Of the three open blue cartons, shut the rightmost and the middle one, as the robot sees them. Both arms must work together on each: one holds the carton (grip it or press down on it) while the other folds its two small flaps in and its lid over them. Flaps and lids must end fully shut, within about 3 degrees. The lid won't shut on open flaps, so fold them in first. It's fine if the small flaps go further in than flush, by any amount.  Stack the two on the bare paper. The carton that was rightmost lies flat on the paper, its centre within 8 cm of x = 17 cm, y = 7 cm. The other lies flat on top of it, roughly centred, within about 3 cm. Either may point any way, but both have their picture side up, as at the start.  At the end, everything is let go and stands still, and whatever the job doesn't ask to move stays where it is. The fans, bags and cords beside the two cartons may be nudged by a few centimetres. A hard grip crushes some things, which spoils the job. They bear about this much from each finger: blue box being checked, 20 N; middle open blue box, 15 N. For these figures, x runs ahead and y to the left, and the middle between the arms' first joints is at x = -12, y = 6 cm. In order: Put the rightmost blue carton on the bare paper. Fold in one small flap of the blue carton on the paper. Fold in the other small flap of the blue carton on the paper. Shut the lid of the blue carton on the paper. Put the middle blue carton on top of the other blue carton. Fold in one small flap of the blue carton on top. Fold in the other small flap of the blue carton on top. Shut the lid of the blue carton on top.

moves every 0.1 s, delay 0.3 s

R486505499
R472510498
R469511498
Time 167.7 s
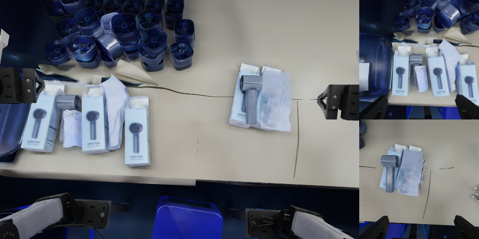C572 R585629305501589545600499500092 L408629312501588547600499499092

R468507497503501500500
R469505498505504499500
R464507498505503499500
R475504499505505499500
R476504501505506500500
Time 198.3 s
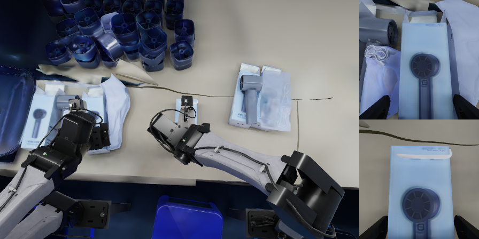C572 R502693307506586550600494497091 L428689303491582557599501514085

R499477500501500503500 L503506502
R499476500502500503500 L503505502
R499477499502500503500 L503506502
R500478499501500503500 L503505502
R500477500501500503500 L503506502
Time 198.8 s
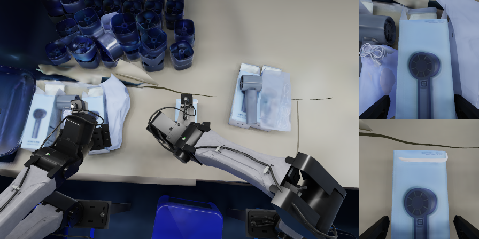C572 R502690307507586550600494497091 L428691303491582557599501513085

R500480500502500503500 L503504502
R499483499502500503500 L503503502
R500486499501500503500 L503501502
R500487500501500503500 L503501502
R499487500502500503500 L503501501
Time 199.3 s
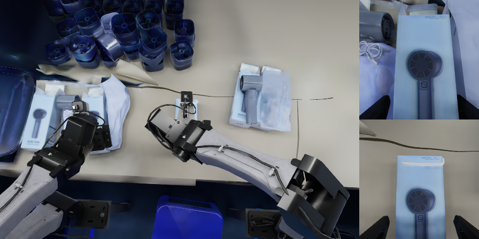C572 R502687307507586550600494497091 L428693303492582557599501513085

R498487500502500503500 L502501501
R499488500502500503500 L501501501
R500492501
R500497500
hold
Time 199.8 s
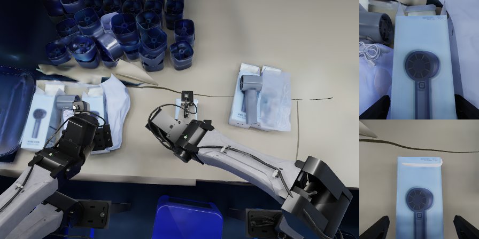C572 R502685307506586551600495497091 L429693304492581558599500513085

hold
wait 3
L500500500500501500495
L500500500500500500495
L500500500500500500495
L500500500500501500495
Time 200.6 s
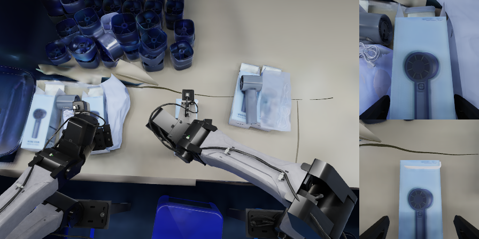C572 R502683307505586552600496497091 L429693304493581558599500513084

L500500500500500500495
L500500500500500500495
L501500500500501500495
L500500500500501500495
L500500500500500500495
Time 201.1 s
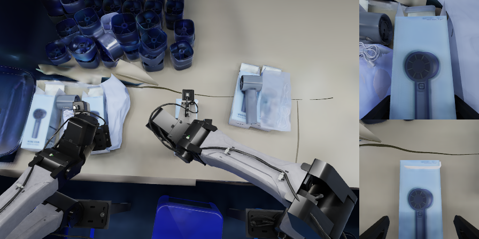C572 R502683307505586552600497497091 L429693304493581558599500513075

hold
hold
hold
hold
hold
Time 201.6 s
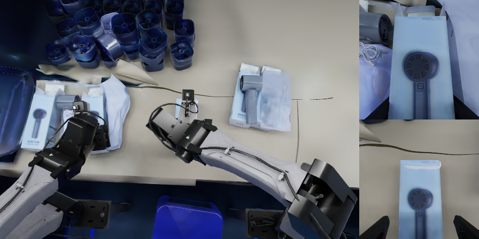C572 R502683307505586552600497497091 L429693304493581559599500513070

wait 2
R501487500 L501486489500500500495
R502473500 L501471479500500500508
R509460500501494501500 L502450476
R516450501503488504500 L502434481
R523456499504483505500 L507438490499503502500
R527469497503480504500 L512451494497508503500
R518487495501481502500 L508470494496508504500
R512491497501478503500 L515480496495514504500
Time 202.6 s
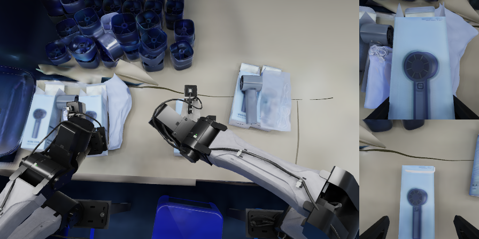C572 R505673307501584554600498501091 L432678300497579561600497509070

R510487500503475506500 L523485499496520503500
R514481500505473508500 L531484502497526502500
R513475501506471510500 L535481504499529501500
R510474501507470510500 L537479505500530500500
R510476500507469510500 L539477506501531499500
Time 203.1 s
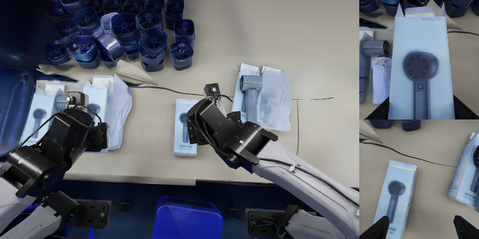C572 R519668305492585553598497519091 L438667300503580560600499496070

R509478498507468509500 L541479507502531499500
R508477497508467509500 L542480507502532498500
R504478496508466509500 L542482506503532498500
R502481493508465509500 L542481506503532497500
R497485490507465509500 L541482505504532496500
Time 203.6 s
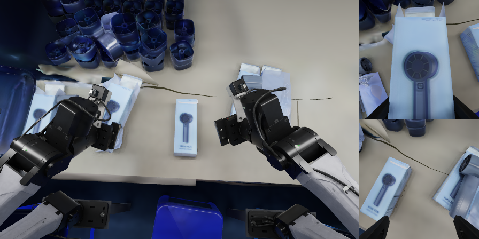C572 R532662306474581552591502541091 L449664301519583553594501465070

R493486488507465509500 L542483505504532496500
R488486488507465509500 L541484504504533495500
R485486489508465510500 L542484504504533495500
R484485492508466510500 L542484503504533495500
R484482495509467511500 L541484502504533495500
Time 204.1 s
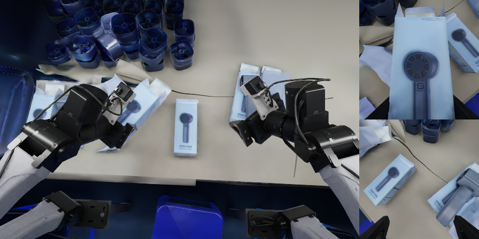C572 R539658306455577546575505566091 L460663303535584541577500436070

R485479496510468512500 L541485501504533495500
R486479496510468512500 L541485500503533495500
R487480494509469512500 L540486499502533495500
R487480494509469513500 L539487497502533495500
R488480492509470513500 L537490493500533496500
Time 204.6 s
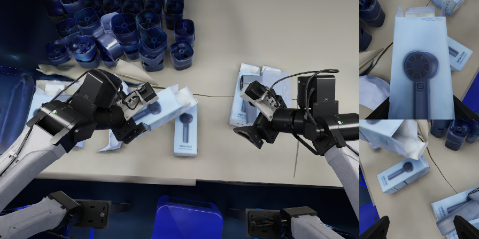C572 R538658305439573531551506586091 L472663304548584527550499413070

R489480492508471513500 L536491491499533496500
R482485492507474513500 L533492490498531497500
R475490492506476513500 L529493489498528497500
R469495492505483512500 L519493487498521497500
R467496494504488511500 L511493486497514497500
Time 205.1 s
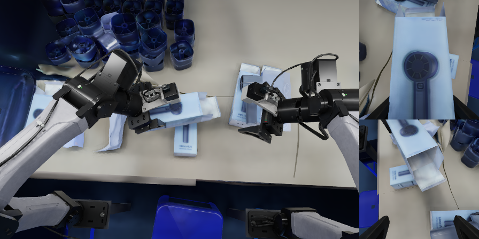C572 R537657305428568515522501598091 L485661307556582510517500402070

R468495496503493511500 L506493486497509497500
R476496499502496510500 L506492489497507497500
R479496500501498510500 L506492490497505497500
R480494501501498509500 L506492491496505497500
R479495499501498509500 L505494492497504498500
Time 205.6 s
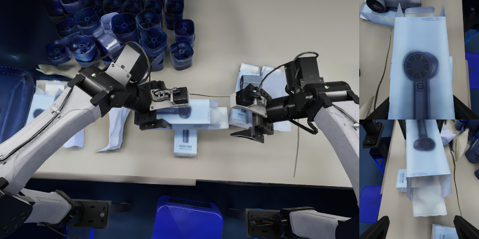C572 R530660303425566505506499600091 L490662307557582501500501400070

R480494499501497509500 L504497495497503499500
R481495499501498509500 L502501496
R482495499501498508500 L500502498
R482496498501498508500
R485493498501497508500
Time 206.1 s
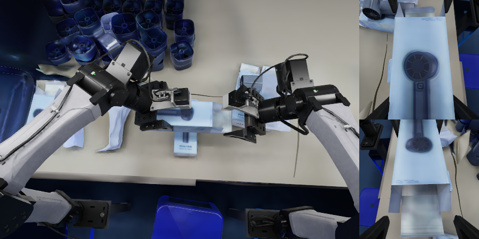C572 R526662304424565506507499600091 L491659304559581497496499400070

R488492499501497507500
R490491499501497507500
R490491498501497507500
R490491498501497507500
R490491499501497507500
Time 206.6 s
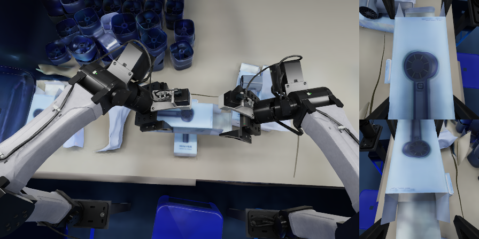C572 R524663304423564506507499600091 L491660304559581495495497400070

R491491498501497507500
R493493498500498506500
R495495498500499504500
R497497498
R499499499
hold
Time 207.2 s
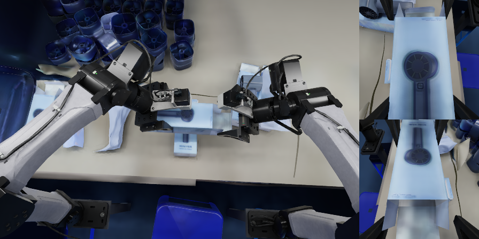C572 R522661304421561505505498600091 L491660304559581495495497400070

hold
hold
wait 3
R498501499500500500460
R494502498500500500460
R495501498500500500460
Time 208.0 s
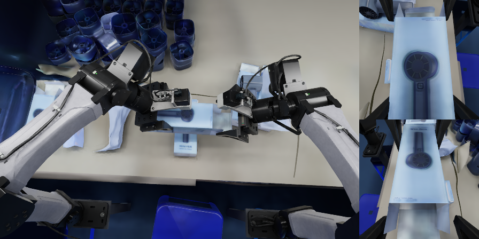C572 R521660304419559505505499600091 L491660304559581495495497400070

R496499499501500500475
R499498501502500500486
hold
R496498501
R492498500
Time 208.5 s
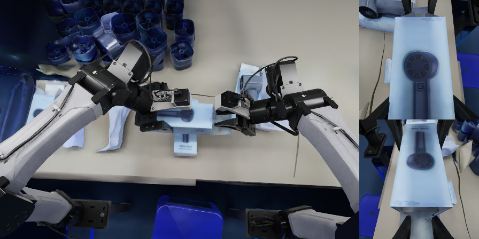C572 R520661303419559504505500600030 L491660304559581495495497400070

R490498500
R491498501
R496498503
R499499503
R514495503
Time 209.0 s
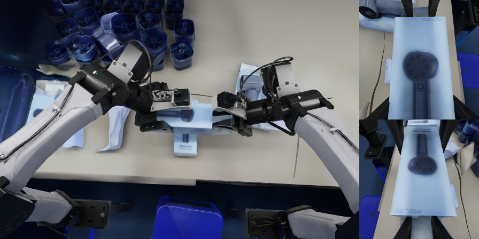C572 R517661303419558503504500600029 L491660304559581495495497400070

R529493503
R530492502
R537490500
R538488497502497500500
R539488496502497501500
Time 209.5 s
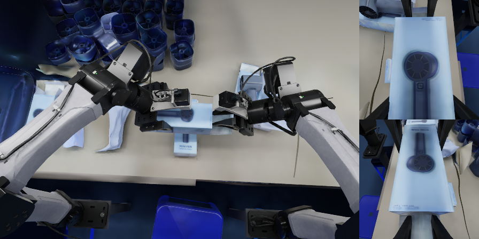C572 R521662304419559505506500600029 L491660304559581495495497400070

R531506495500497501500
R519524493498496501500
R512534493497496501500
R505543493496497501500
R499543498
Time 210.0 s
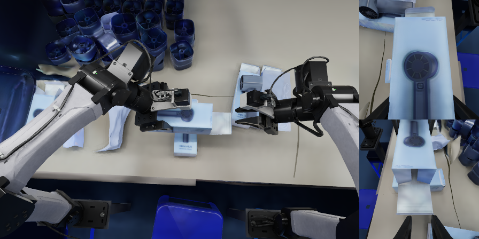C572 R535661305420559509507495600029 L491660304559581495495498400070

R496538503
R484517506
R472497507
R474476505
R486462504
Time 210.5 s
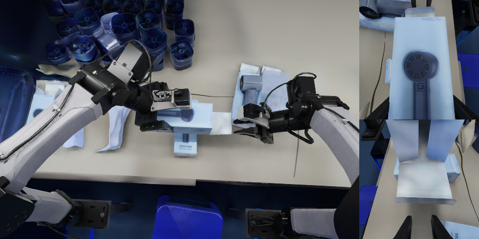C572 R536676302420559504505500600029 L491660304559581495495498400070

R492454507501503500500
R490452505
R485464499
R485477495495501499500
R489486496495502498500
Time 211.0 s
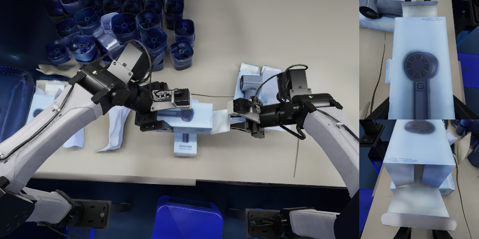C572 R528669304419558506504495600029 L491660304559581495495498400070

R491492499497502498500
R492493502499502498500
R492494504501502498500
R494495506502502498500
R495496507503502498500
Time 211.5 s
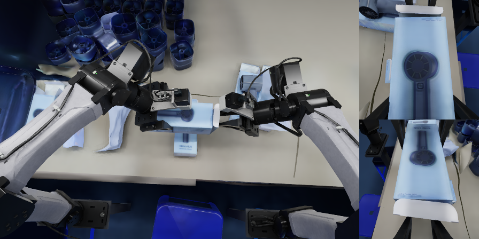C572 R521662303418557503503500600029 L491660304559581495495498400070

R494497507504502498500
R493498507504501498500
R493499506504501498500
R495498505504501499500
R496497505503500499500 L502499499
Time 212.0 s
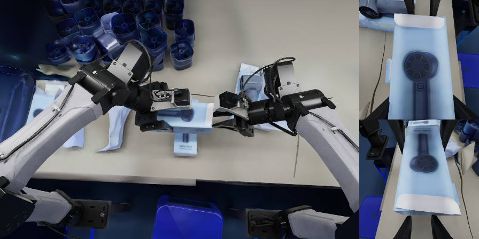C572 R519662302419558502504502600029 L491660304559581496496498400070

R497497504503500500500 L502499498
R497497503504499500500 L502498498
R497497503504499500500 L502499498
R497497503504499500500 L502499498
R497497503504499500500 L502499498
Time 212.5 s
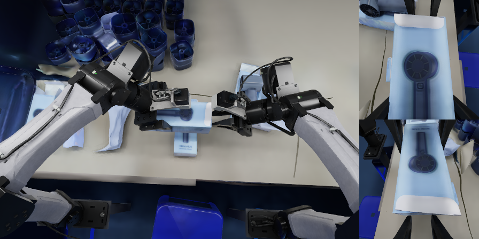C572 R518662303419559503506502600029 L491660305558581496496498400070

R497496503503499500500 L502499498
R497495503503499501500 L502499499
R497495503 L502499499
R498495503 L502499499
R498495503 L502498499
R498495503 L502499499
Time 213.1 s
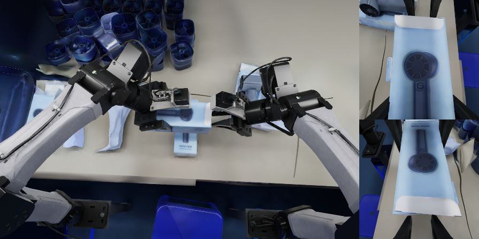C572 R518663303420561504505501600029 L491660305558581496496498400070

R498495503 L502499499
R498495503 L502499499
R498495503 L502499499
R498495502 L502499499
R512494502 L502499499
R526493502 L502499499
R540491501501503501500 L506508501500500498500
R550493495497506499500 L508519504
R549501485492506497500 L505528509501498500500
R542503480490508496500 L503534513501496501500
R534503479488509496500 L504536515501496502500
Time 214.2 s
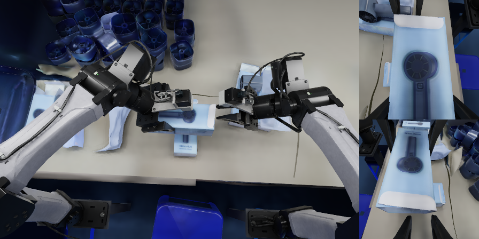C572 R521659307419557509505491600029 L493659303560579494494497400070

R530504478488510496500 L504537516501496503500
R526507478486510496500 L503535515501495503500
R523512479485509496500 L501529514501495503500
R521516479484509496500 L498524512501495503500
R521518479484509496500 L497522512501495504500
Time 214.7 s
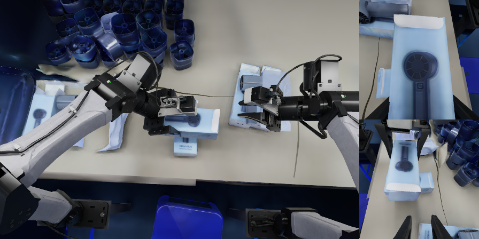C572 R536654308420557521515486598029 L497668303564577492491497400070

R521518479484509496500 L495523510500495505500
R520520478483509496500 L494524510500495505500
R519521478482509496500 L493524509499495505500
R519522478482509496500 L493524509499495506500
R518523479482509496500 L493522509499495506500
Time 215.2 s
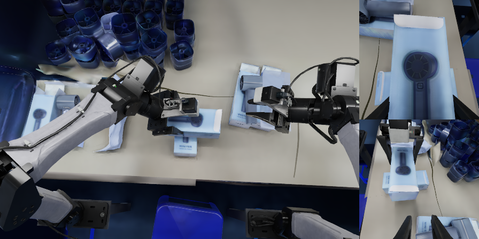C572 R540651308422556527521483596029 L499672304565575494492499400070

R515524479481508496500 L493520509499495506500
R513525479481507496500 L492519508499495506500
R512525479481506496500 L491518507499495506500
R511524480482506497500 L491518507499495506500
R511524480482506497500 L491518507499495506500
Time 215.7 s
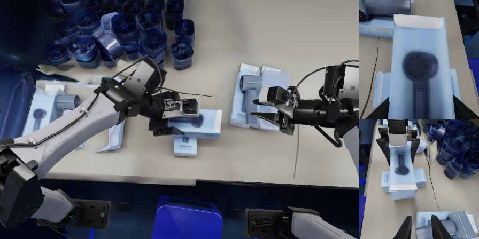C572 R543650307423557530525483595029 L499674305566575494492499400070

R509520481484505497500 L492516507500496506500
R505513484488503498500 L493511508501496505500
R502507488491501499500 L494505507502497503500
R500504491494500500500 L496502505501498502500
R500502495497500501500 L497502503
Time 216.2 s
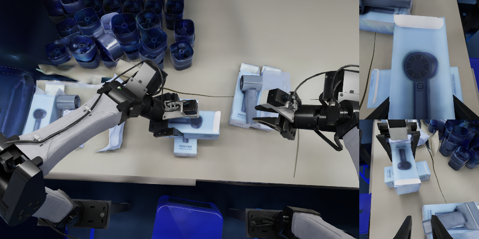C572 R545655304426561528529492595029 L498678305564577493493497400070

L497502502
L497502502
L498501502
R498498501 L498501501
R499498501 L498501501
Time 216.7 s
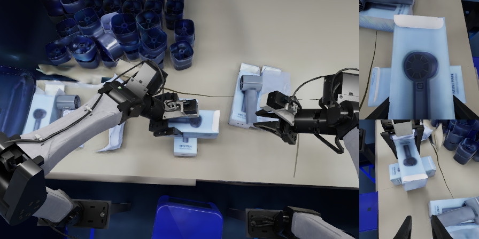C572 R546656302427563524530498595029 L498678305563578495494498400070

R499499501 L498501501
R499499501
R499499501
hold
R499499501
R499499501
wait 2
L499500500500500500522
L500500500500500500522
L502499498500501499512
L505496495
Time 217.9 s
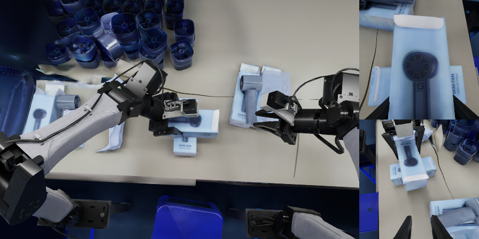C572 R546656302426563524530498595029 L498678306562578496495498400075

L505496495500502498500
L504496496
L502479497
L500462497
L494440498
L488425499501501497500
L481424494501502497500
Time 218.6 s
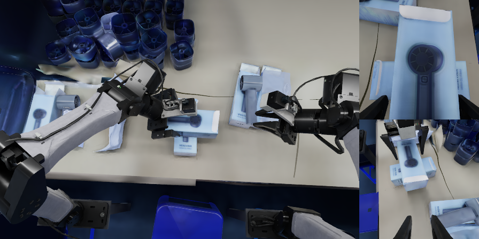C572 R545656302426563524530498595029 L496679307560580496497497400091

L475430491500502497500
L481454486499503498500
L488474484498504499500
L495487485498504499500
L498487490500503498500
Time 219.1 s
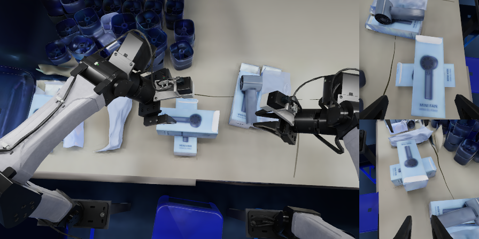C572 R545656302426563524530498595029 L493656310561579499499500400091

L500485493501503496500
L501484495502503496500
L501485496503502496500
L501487498503501497500
L500491499502501498500
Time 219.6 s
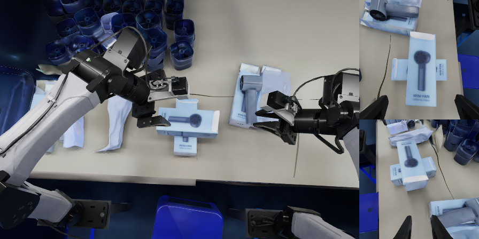C572 R545656302426563524530498595029 L490654307559580495497496400091

L500497500
hold
L500503501
L500503501
L500503501
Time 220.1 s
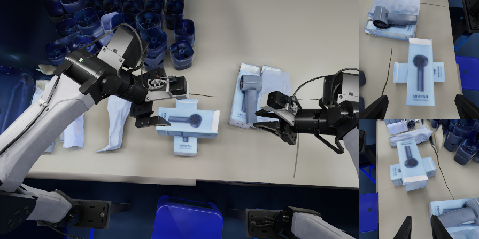C572 R545656302426563524530498595029 L491650306562578496495499400091

L500503501
L500503501
L500503501
L500503501
L500503501
L500503501
L499503501
L499503500
L500503500
L500503500
L500503500
L500503500
L500503500
L500503500
L500503500
L500503500
L500502500
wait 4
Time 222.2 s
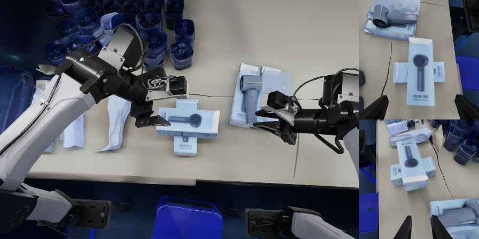C572 R545656302426563524530498595029 L490651307562578496495498400091

done
